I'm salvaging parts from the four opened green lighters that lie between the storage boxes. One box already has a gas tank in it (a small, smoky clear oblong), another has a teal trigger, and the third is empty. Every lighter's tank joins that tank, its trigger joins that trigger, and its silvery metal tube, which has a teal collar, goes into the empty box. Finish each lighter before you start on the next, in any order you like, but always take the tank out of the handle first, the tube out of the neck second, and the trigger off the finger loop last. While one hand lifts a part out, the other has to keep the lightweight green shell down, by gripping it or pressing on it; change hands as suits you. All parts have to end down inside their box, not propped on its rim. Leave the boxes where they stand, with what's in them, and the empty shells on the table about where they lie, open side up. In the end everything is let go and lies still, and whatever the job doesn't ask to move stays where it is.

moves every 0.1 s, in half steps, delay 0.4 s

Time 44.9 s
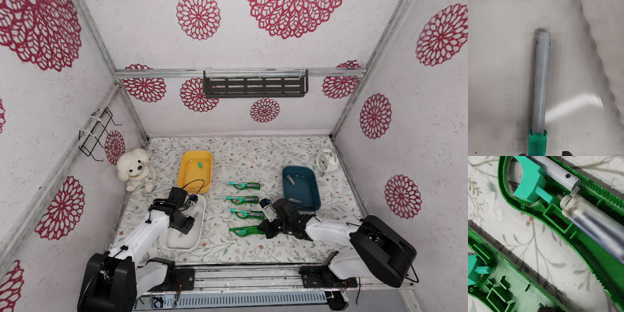C551 R525720325440577522573543553000 L447718325512598518589498455022

R503506499 L532424498500536496500
R503506499 L534428490499546495500
R502506501 L536436482495552493500
R502506501 L538440478495558493500
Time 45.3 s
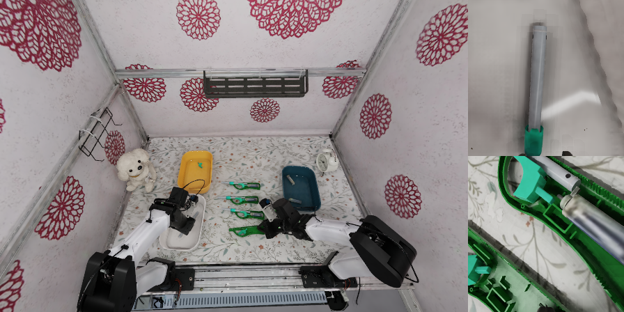C551 R525720325440577522573543553000 L448715326512598517588498453022

R503506502 L543446479494560490500
R503506502 L545450478494562490500
R503506499 L552466479493562491500
R501506498 L559476479494562490500
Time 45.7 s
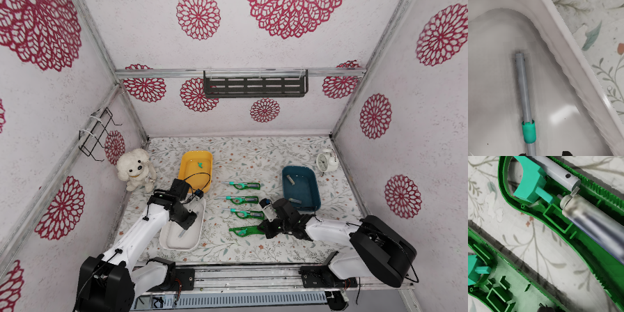C551 R525720325440577522573543553000 L453704327516597516577498436022

R503506499 L562490481494560490500
R502506501 L561496483495560488500
R502506501 L562500485498558487500
R503506499 L562500490499558486500
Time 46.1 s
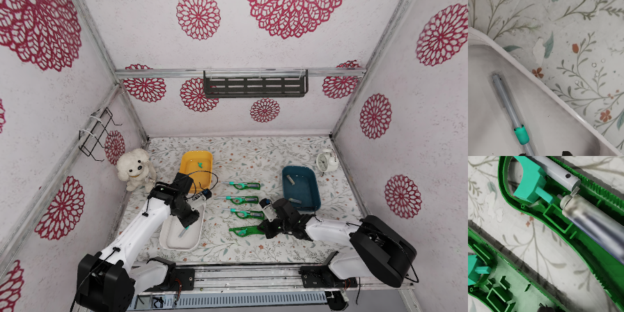C551 R525720325440577522573543553000 L459699326522597510556496417022

R503506502 L564500493502558485500
R503506499 L566500499503560483500
R503506499 L568500498503560483500
R503506499 L568502498501560482500
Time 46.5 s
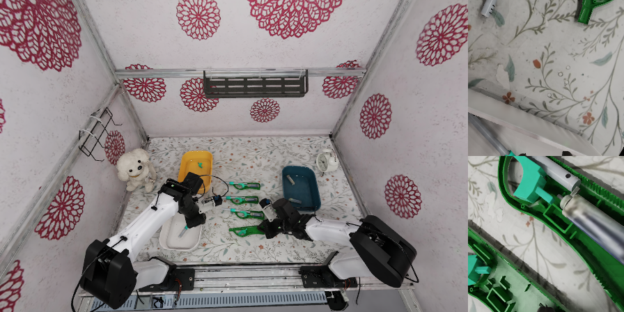C551 R525720325440577522573543553000 L467701323525597500531492405022

R503506499 L568502496501560482500
R503506499 L566502495501558482500
R503506499 L567502493501558482500
R502506501 L569502494501558482500
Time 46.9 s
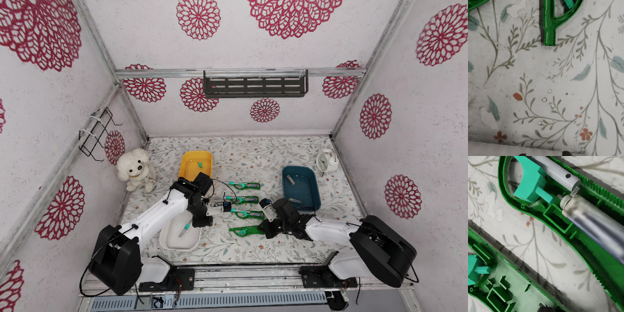C551 R525720325440577522573543553000 L476703323527596492503491400022

R502506501 L569504494498560483500
R503506499 L568506491498560483500
R503506502 L569506489498560483500
R503506502 L568508487498560483500
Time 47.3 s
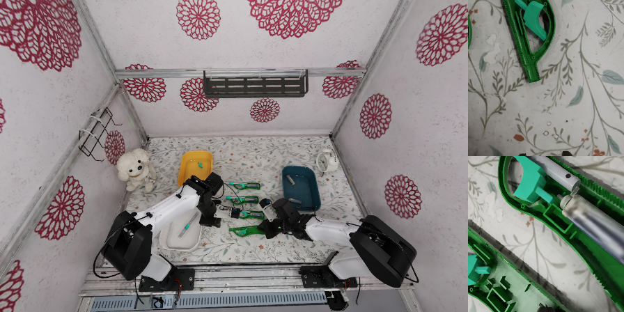C551 R525720325440577522573543553000 L484706323528595485476491403022

R503506499 L567506488496554484500
R501506498 L560506489495548485500
R503506499 L549502487494540487500
R503506502 L536498486494530490500
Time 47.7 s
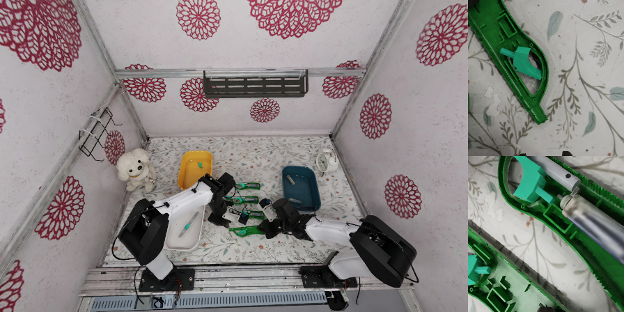C551 R525720325440577522573543553000 L494709323526594478449493414022

R504506500 L528496484493522491500
R503506499 L523498484492516493500
R501506498 L523498484491514492500
R503506499 L525500485490512494500
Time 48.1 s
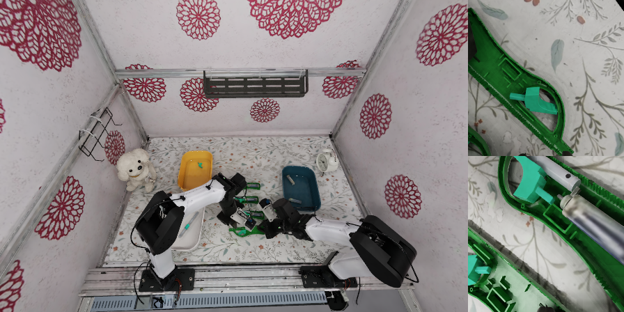C551 R525720325440577522573543553000 L502712324524593474433496426022

R503506499 L526498487490512494500
R503506499 L528498488492510493500
R503506499 L520496486491508495500
R503506499 L514494485491506495500
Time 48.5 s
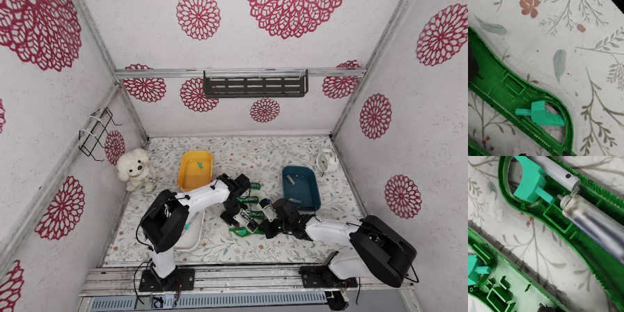C551 R525720325440577522573543553000 L504713323523593472429497430022

R502506501 L512494488491506495500
R503506499 L510494487491504495500
R503506502 L510494487491504495500
R503506502 L509494489491504495500
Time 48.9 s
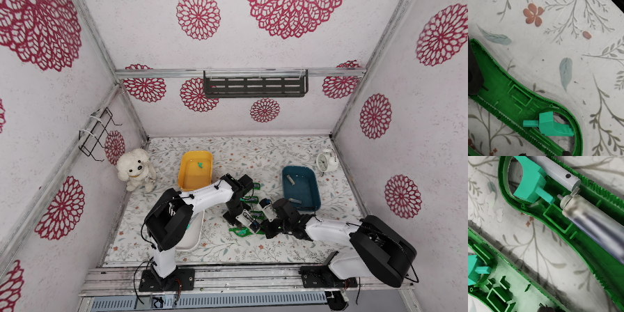C551 R525720325440577522573543553000 L506713323523593472427497432022

R503506499 L506494490491504495500
R501506498 L502496489492504498500
R503506499 L498498492
R503506502 L496498495
R502506501
